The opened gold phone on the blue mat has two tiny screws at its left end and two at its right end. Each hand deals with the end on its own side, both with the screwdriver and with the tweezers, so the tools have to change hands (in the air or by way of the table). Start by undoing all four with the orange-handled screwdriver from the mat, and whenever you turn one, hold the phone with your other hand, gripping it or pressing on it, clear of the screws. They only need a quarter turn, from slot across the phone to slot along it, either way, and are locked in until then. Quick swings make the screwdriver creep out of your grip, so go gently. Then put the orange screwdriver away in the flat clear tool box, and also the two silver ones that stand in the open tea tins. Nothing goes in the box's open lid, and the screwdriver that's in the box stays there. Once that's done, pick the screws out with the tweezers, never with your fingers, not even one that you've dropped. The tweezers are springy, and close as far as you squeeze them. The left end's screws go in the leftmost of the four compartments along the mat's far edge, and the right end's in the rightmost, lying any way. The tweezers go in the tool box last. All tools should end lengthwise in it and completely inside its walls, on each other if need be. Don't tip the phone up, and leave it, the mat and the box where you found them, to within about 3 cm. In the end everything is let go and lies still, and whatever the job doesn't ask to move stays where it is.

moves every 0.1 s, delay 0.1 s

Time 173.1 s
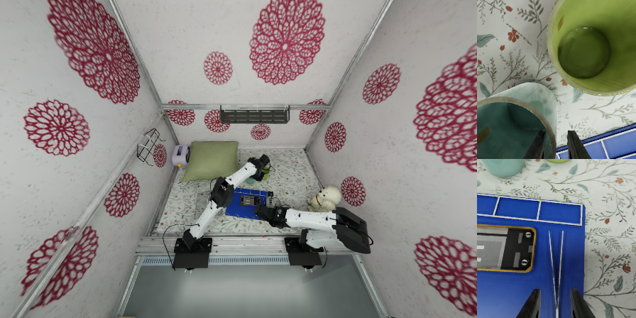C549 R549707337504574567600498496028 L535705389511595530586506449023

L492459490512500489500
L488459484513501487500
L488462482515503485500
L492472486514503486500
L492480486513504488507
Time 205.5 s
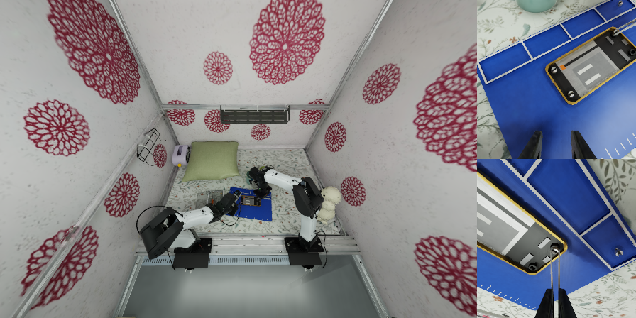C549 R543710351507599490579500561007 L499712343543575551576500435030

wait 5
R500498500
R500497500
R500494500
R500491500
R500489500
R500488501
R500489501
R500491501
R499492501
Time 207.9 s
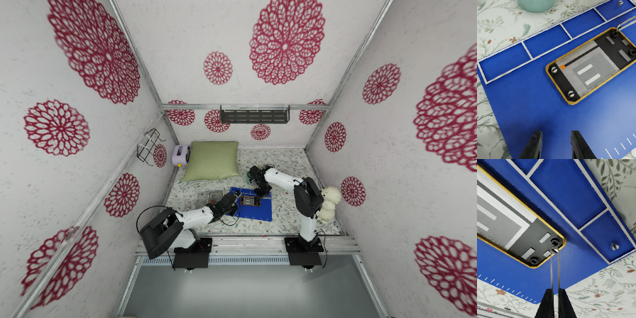C549 R543707351508599490579500561007 L499712343543575551576500435030

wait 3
R501498500
R501496501
R508495507503500502500
R514495513506500504500
R519499517508500506500
R522505518507500505500
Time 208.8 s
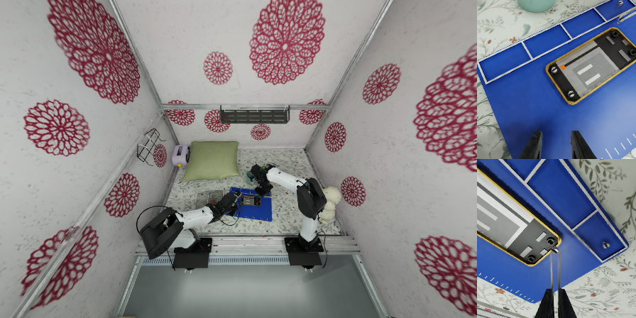C549 R544705353504600494579500561007 L499712343543575551576500435030

R518510516506499505500
R512511515506498504500
R508512512505497504500
R504511509504497503500
R503512508503498503500
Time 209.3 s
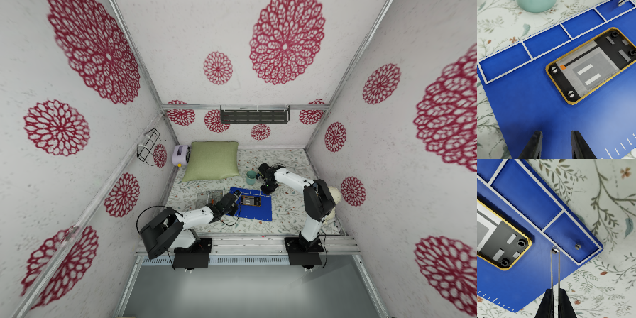C549 R551706358499600500580500560007 L499712343543575551576500435030

R503512506503499502500
R503511505502499502500
R502510504
R502510503
R501510501
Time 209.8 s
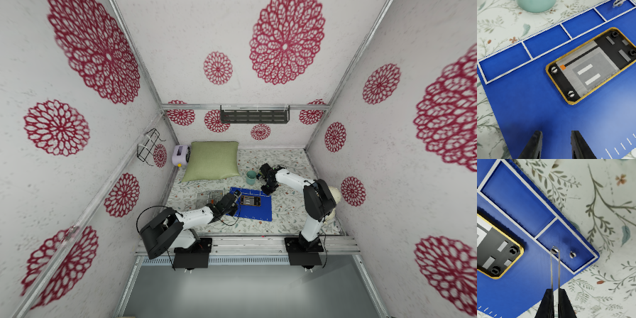C549 R552709360498600503579500561007 L499712343543575551576500435030

R502509500
R501507500
R501506500
R502506500
R502506500
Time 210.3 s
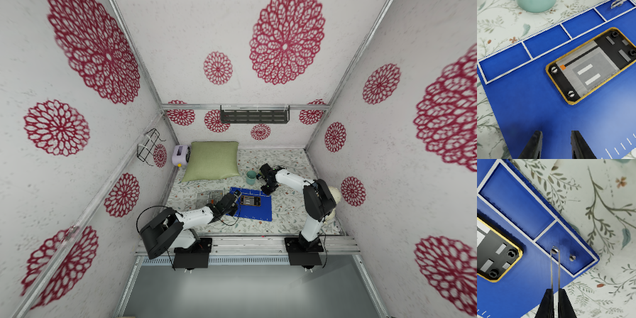C549 R552709360497600504579500561007 L499712343543575551576500435030

R502506500
R501504500
R500503500
R500502500
R500502499
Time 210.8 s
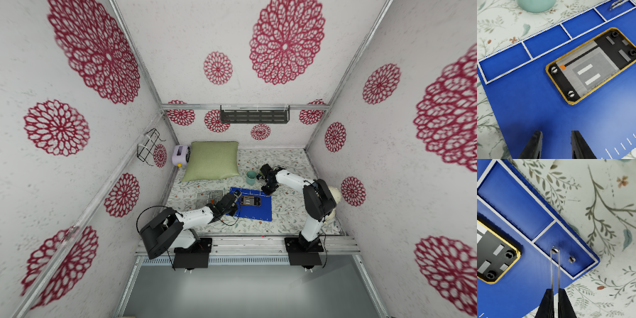C549 R552710360496600504579500562007 L499712343543575551576500435030

R501502499
R501502499
R501502499
R500502499
R500502499
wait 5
R500501500500500500506 L500492499500498500500
R500501500500500500506 L500485498500496500500
R500500500500500500505 L500470498500491500500
L502456498501486499500
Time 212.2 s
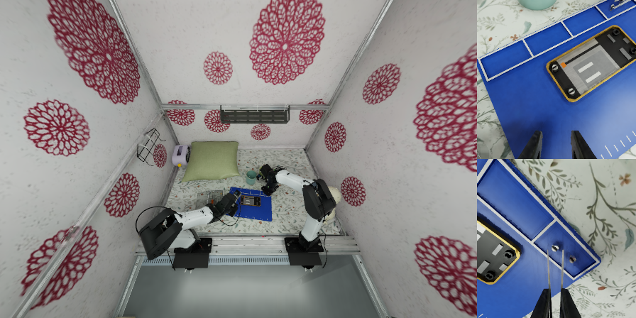C549 R552711360497600503579500562013 L499711343542575551577500437030

L500461499501486499500
R500498500 L494468496499482501500
R500496500 L488477493497478503500
R500491500502501500500 L489479491498475503500
R499486499503503501500 L490479492499472502500
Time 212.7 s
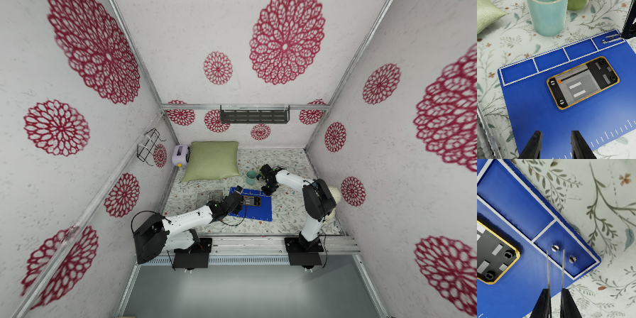C549 R552711360497600503579500562013 L502696341535573558586499449030

R499485496508507502500 L487483493499471503500
R499485494513512503500 L485485493499470504500
R499487492518516505500 L484488495500474504500
R496488496522518506500 L484490496500479503500
R496490501524520506500 L483495499501485503500
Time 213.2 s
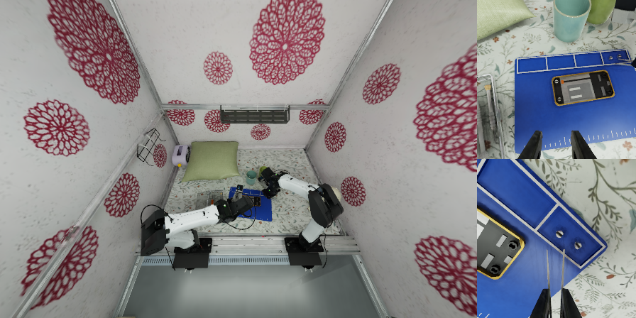C549 R553710354496599511584498554013 L503688338518574565597498475030

R495490505525521507500 L485497500501490504500
R495490507526522507500 L489498500501494504500
R495489508527523508500 L493497501501496503500
R495488508528523508500 L495497501502498503500
R496486509528524509500 L495497501502498503500
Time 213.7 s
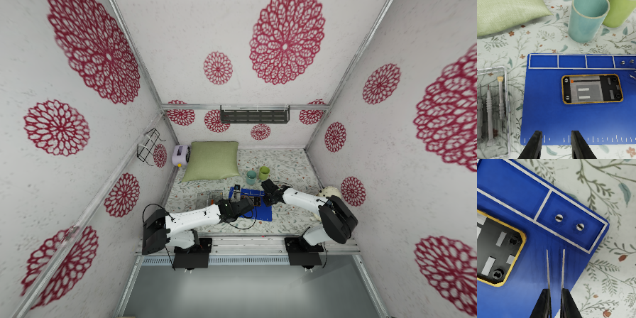C549 R553713348497593535594490533013 L500687337511575566599499484030

R496485509529524509500 L496498501
R497484509529525510500 L497499501
R497484508529525510500
R498483507529525511500
R499484507529525511500
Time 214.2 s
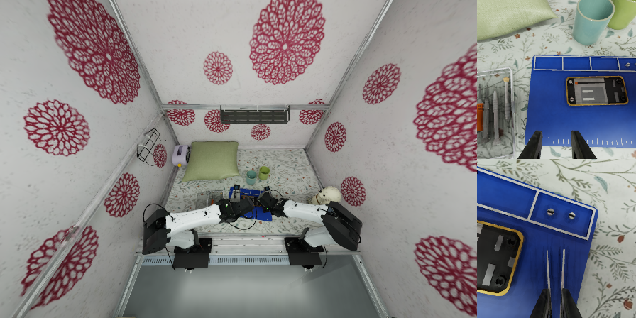C549 R552715345503583556599488512013 L499687338508574567599502486030

R501485507527524510500
R502492509523520508500
R503497509518516507500
R504496509514511506500
R501495509511508505500
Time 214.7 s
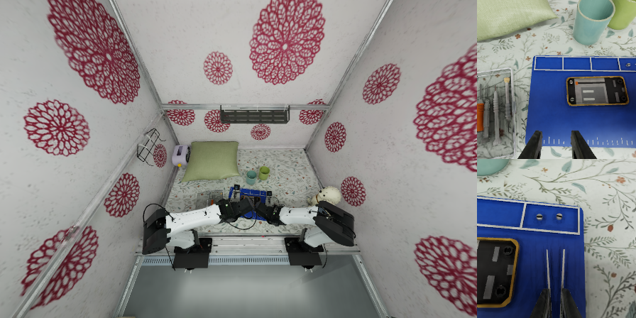C549 R552717344511570570599494491013 L499687338508574567599502486030

R499494509510506504500
R499497508508504503500
R500498507508503502500
R500498506507503502500
R500498506507503501500
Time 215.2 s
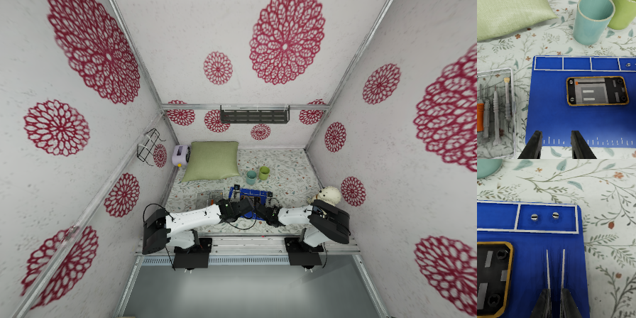C549 R552719344511569572599496488013 L499687338508574567599502486030

R499496506507503502500
R500495505506502501500
R501495504505502501500
R501495503505502500500
R501495503505502500500
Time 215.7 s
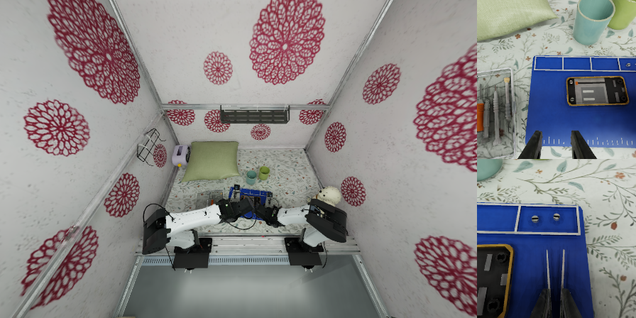C549 R551719345511567573599497487013 L499687338508574567599502486030

R501495503505502500500
R501495503504502500500
R501495503503502501500
R501496502
R500497502
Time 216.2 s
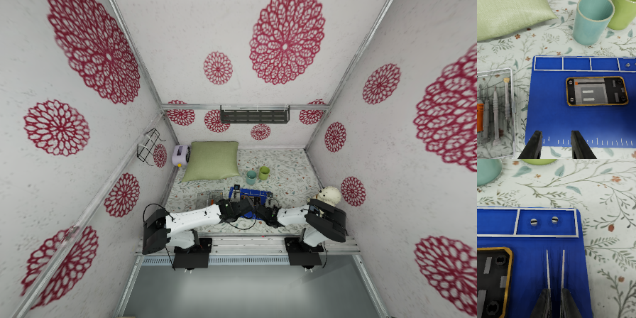C549 R552719346512565575599497486013 L499687338509574567599502486030

R500497501
R500498501
hold
hold
hold
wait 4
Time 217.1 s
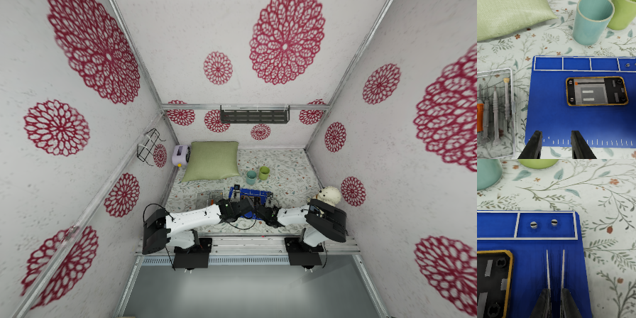C549 R552718346513564576599498485013 L499687338509574567599501486030

hold
hold
hold
R499500499500499499519
R499501499500499499519
R500501500500500500511
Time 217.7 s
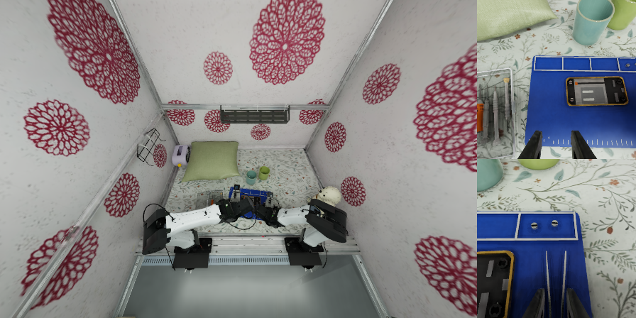C549 R552718346512564576599498485031 L499687338509574567599501486030

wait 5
R500499500
R500498499
R500492500
R501487500
R500480500
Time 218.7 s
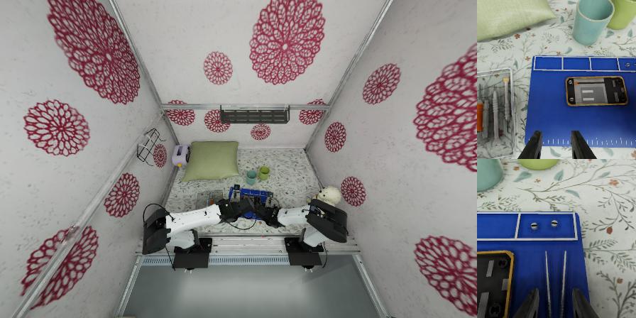C549 R552718346512564576599499485032 L499687338509574567599501486030

R498476501
R499469502499499499500
R502465502498498499500
R508460503496496498500 L504500500
R513459504493494498500 L507501500
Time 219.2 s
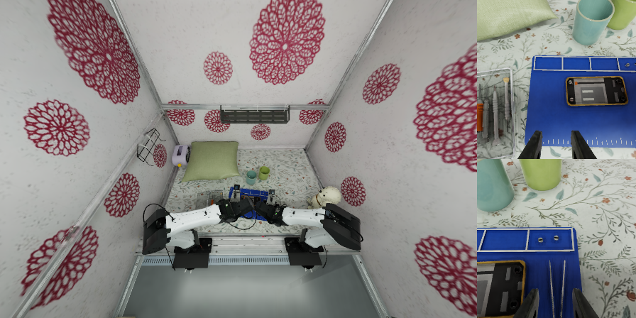C549 R552707347510563577599501486032 L499687338509574567599502486030

R513467503491493497500 L509500500
R516472503489490497500 L522498501
R519475504486487496500 L534497502501499497500
R518479503487487497500 L536498502501499497500
R516481504487485499500 L536501503501498497500
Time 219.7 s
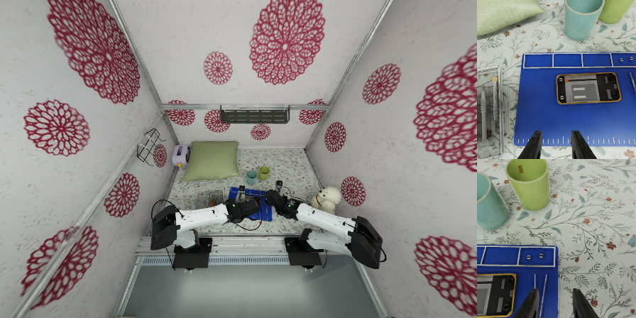C549 R561693351508568573599500488032 L507689337508575566599503483030

R516487504486482499500 L536502504502497497500
R520488507486482500500 L541503504502497497500
R517487507487481502500 L542505504503497498500
R512486507489480503500 L541506504503497498500
R510487507490480503500 L540506505503497498500
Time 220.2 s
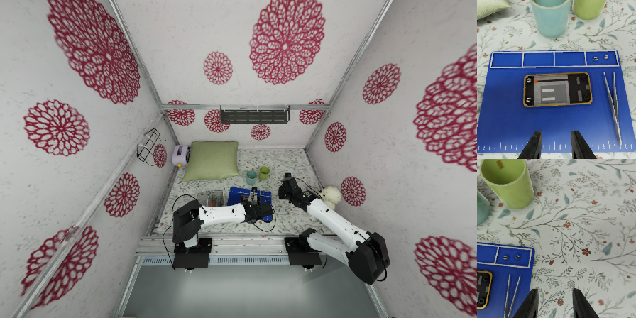C549 R574688355503579562600498497032 L524694336509576564598502483030

R504489505492482503500 L539509505503497498500
R499492504493484503500 L538511505503497499500
R495494502495486504500 L533512505503497499500
R493494501497489504500 L526512505503497500500
R492494501498492504500 L519511505503497500500
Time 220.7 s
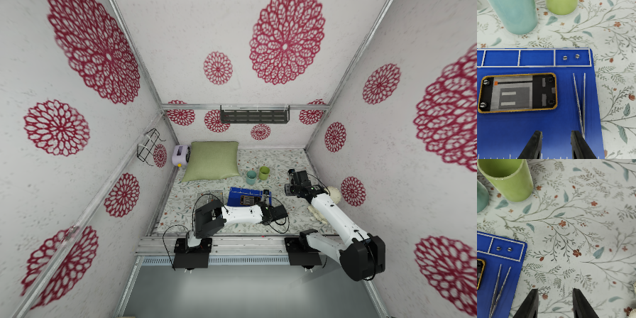C549 R580686357495584554600499510032 L540700336510576564599501483030

R490493502499494504500 L515509505504497500500
R491493503500496504500 L512508504504498500500
R492492504501497504500 L510506504503498499500
R492492504501497503500 L508503505503498499500
R494493503501497503500 L507502506503498499500
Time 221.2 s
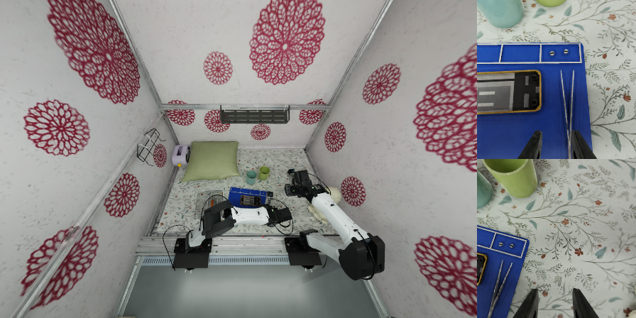C549 R579686356492585553599501513032 L546705336510576565599502483030

R496496502 L507502505503498499500
R498500500 L506504505503498500500
L507504504503498500500
L505503504503498500500
L503500504503498500500
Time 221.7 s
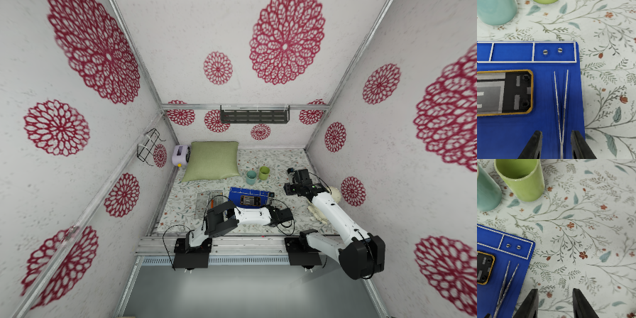C549 R578684357489584553599503516032 L549708336510576565599501484030

L501498505503498500500
L501497505503498500500
L500498505503498500500
L499498505503498501500
L499499504502498501500
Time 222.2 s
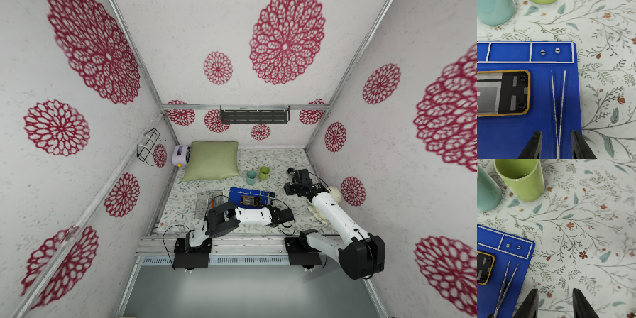C549 R578684357489584553599503516032 L549708337510575565599501484030

L499499503
L498499501
L498500501
L498500500
hold
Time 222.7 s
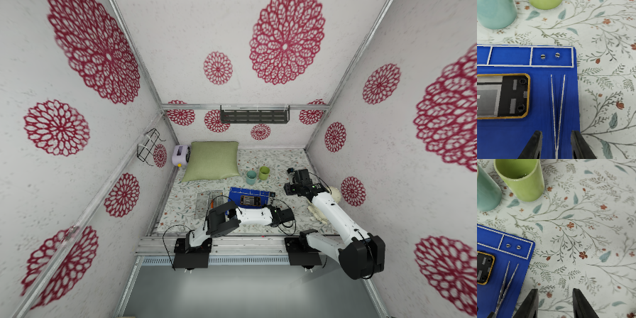C549 R578684357489584553599503516032 L550707338509574567599500486030

hold
hold
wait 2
L501503503502501499500
L502507505503501499500
L502515512507501499500
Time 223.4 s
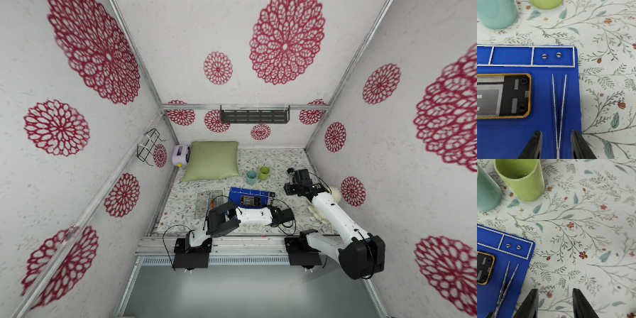C549 R578684357489584553599503516032 L550707338509574567599501486030

L502521516510502500500
L501522515509502501500
L502518516508502500500
L503512516508501499500
L502510515507501498500
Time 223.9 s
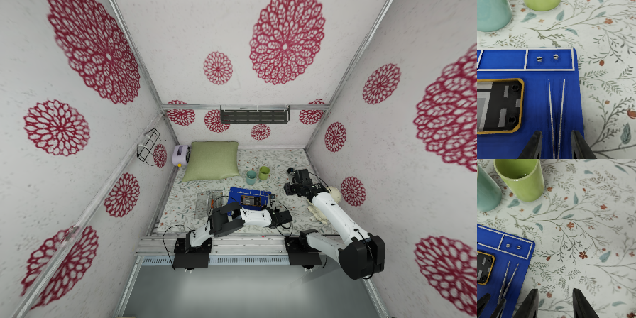C549 R578684357489584553599503516032 L551714341511568573599501484030

L500511513506501499500
L498512510504501500500
L498512509503500500500
L498512508
L497511506
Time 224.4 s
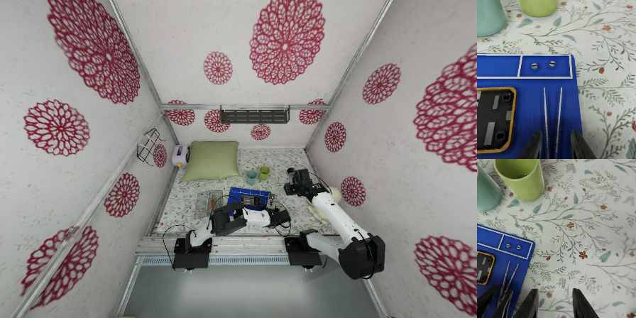C549 R578684357489584553599503516032 L553717344513563576599500483030

L496510506
L496509505
L495508505
L494507504
L494506504
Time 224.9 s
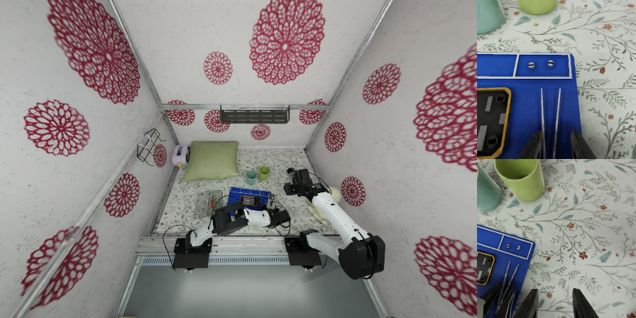C549 R578684357489584553599503516032 L553718345513563577599499484030

L494506503
L494506503
L495505503
L497503502
L498503501
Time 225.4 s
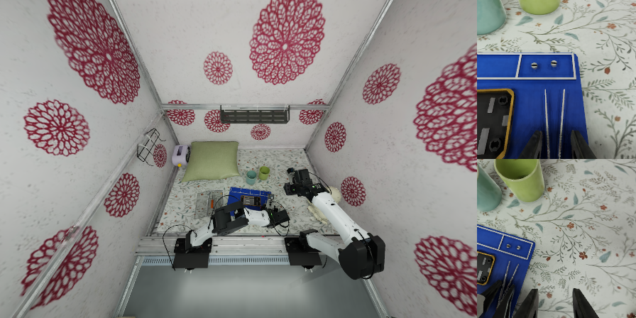C549 R578684357489584553599503516032 L552719346513562577599500484030

L499503500
L499503499
L499503499
L499503499
L499503499
L499502499
L499502499
L499502499
L499502499
L499502499
L500502499
L500502499
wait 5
L500501499500501501481
L500501499500501501481
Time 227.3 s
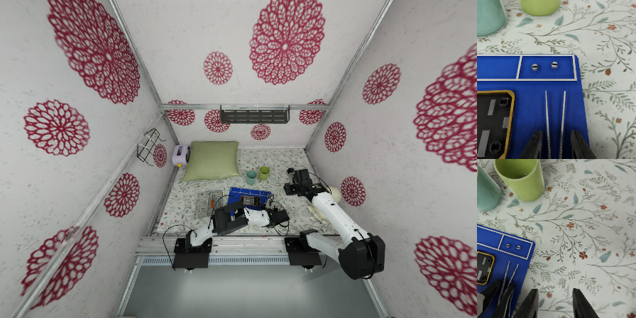C549 R578684357489584553599503516032 L552719346513562577599500484026

L500501499500501500490
L501502499
L500502499
L500502498
L500502498
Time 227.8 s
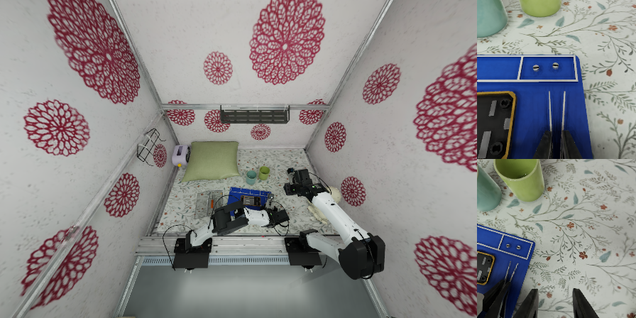C549 R578684357489584553599503516032 L552719346512562578599501484013

L500502498
L500502498
L500502498
L500502498
L500502498
L500502498
L500502498
L500498498
L500495498
L498486498498502501500
L497477498496502501500
L490470498491506504500
L483463497487509507500
L478456498485512507500
L478451498484513506500
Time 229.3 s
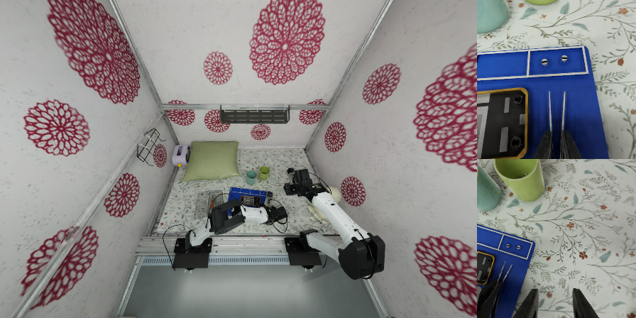C549 R578684357489584553599503516032 L547718346510571569597507478013

L479450497484515506500
L479453496483516506500
L478459495482516507500
L478461496482517506500
R495502497501499500500 L477464495483517505500
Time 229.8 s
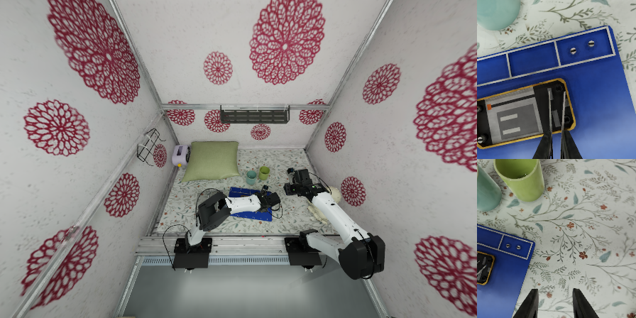C549 R578684357489584553599503516032 L535710345507588546592512462013

R490504494502497500500 L475468494483517505500
R479509487503493500500 L477469495485516504500
R470509483506490501500 L480470496486516503500
R471507484507491502500 L485470497490514501500
R472509486508492502500 L487471497491513500500
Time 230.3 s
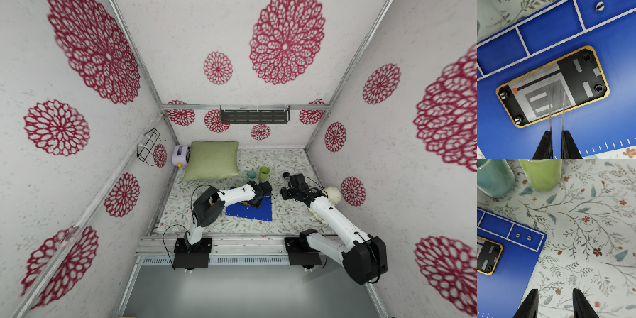C549 R571690352484584552597503526032 L523708344501598520583511446013

R471510487509493502500 L487472498492512500500
R468513486509493502500 L486473500492512500500
R479506493508497502500 L491474502496509499500
R480506496508498503500 L490477501495510500500
R478509495509498503500 L488479500493511501500
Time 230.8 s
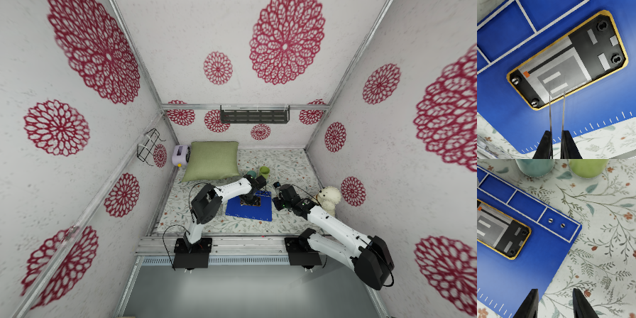C549 R560697344476581553592501539032 L516706343497600505576506436012

R474514491508496503500 L485480501492511502500
R477515492507497503500 L485486503493509502500
R482512499507500504500 L487491502495508502500
R486510502507501504500 L491492502497507501500
R489507503506502503500 L494491503499506500500
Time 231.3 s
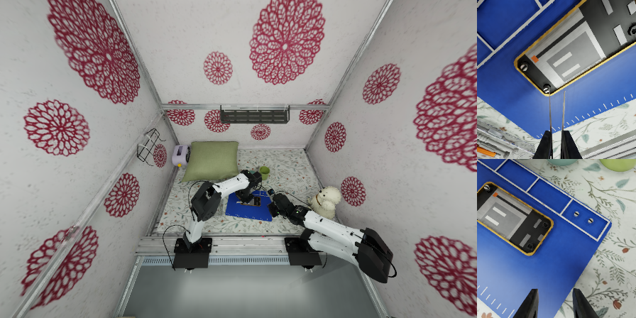C549 R552706338471579555588500547032 L509705343492599494570501429012

R490504504505502503500 L496490504500505500500
R491501504505502503500 L497490504501503499500
R493501503504502503500 L499491504
R494502502504501502500 L500491505502502499500
R494503502503501502500 L499492505
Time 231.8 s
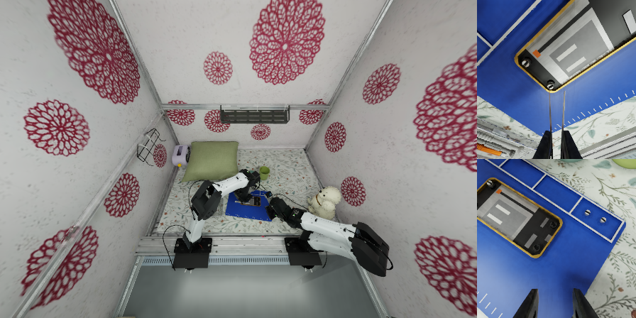C549 R549710338470577557588500547032 L507706344491599491568499426012

R494504501503501501500 L499494505
R495502501503501501500 L499493505502501499500
R496500502503501501500 L500493504503501499500
R498497503503502502500 L500493504503501499500
R499497503502502501500 L501492503503501498500
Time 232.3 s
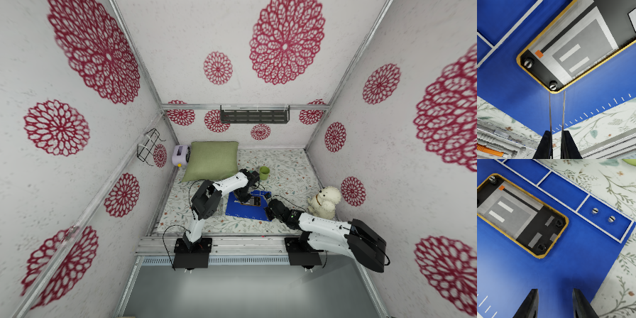C549 R548712337469576557587499548032 L506707344490599490567499426012

R499498502 L501492504503501498500
R499497502 L502491504503501498500
R499498502 L502491504503501498500
R500498502 L502491504503500498500
R499498502 L502492504503500498500
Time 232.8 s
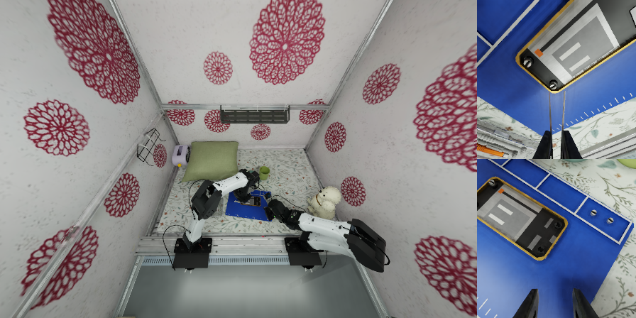C549 R548712338469575558588499547032 L506707344490599490567499425012

L502492504503500498500
L503492503503500498500
L502493503
R499498501 L502495503
R499498500 L501498502
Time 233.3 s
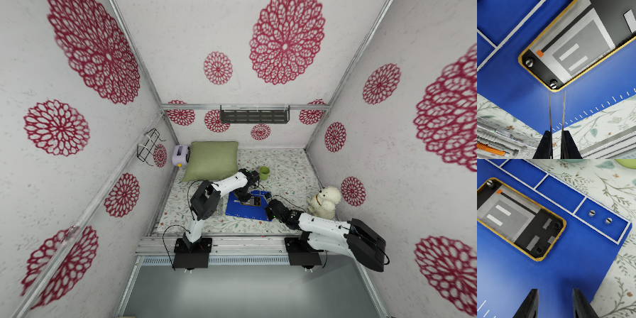C549 R548712338470575559588499547032 L507705344492599491567499425012

R499498500
R499498500
R499498500
R499498500
hold
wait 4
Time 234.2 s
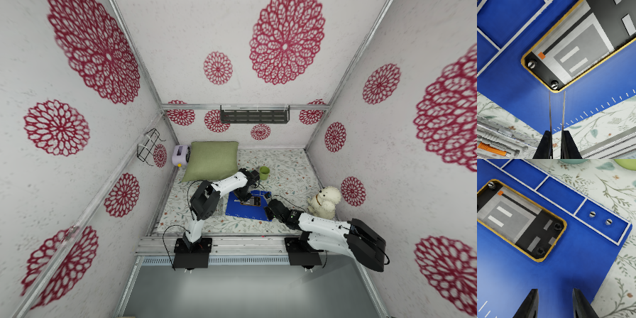C549 R548712338469575559588499547032 L507705345492599492567500425012

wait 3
L499503499
L497506499
L496509498
L494511497
L494510498
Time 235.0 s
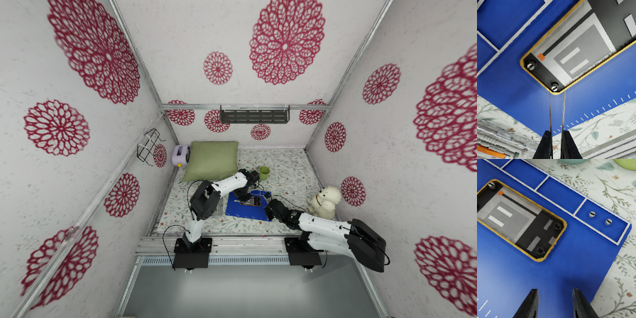C549 R548712338470575559588499547032 L506707345492599492567500425012

L496508500
L497507500
L498507500
L497506499
L497504499
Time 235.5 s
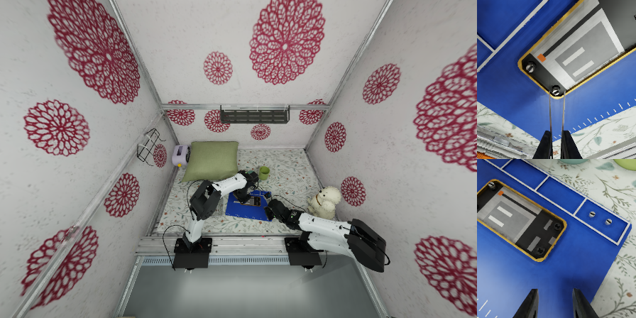C549 R548712338470575559588499547032 L506709345492599493567500426012

L497503498
L497503498
L496503498
L496503498
L497502498
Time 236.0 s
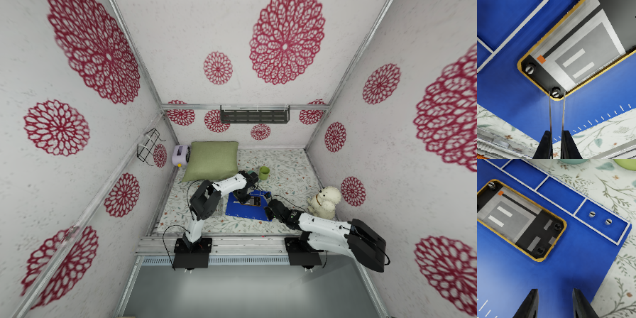C549 R548712338470575559588499547032 L506709345492599493567500426012

L498500499
hold
hold
hold
hold
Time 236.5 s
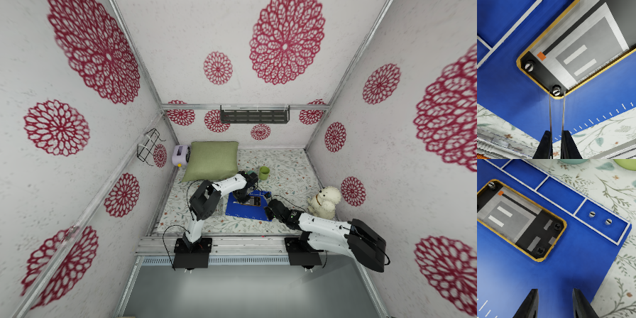C549 R548712338470575559588499547032 L505710344492599492567500425012

hold
L500500500500500500494
L500500500500500500494
hold
hold
hold
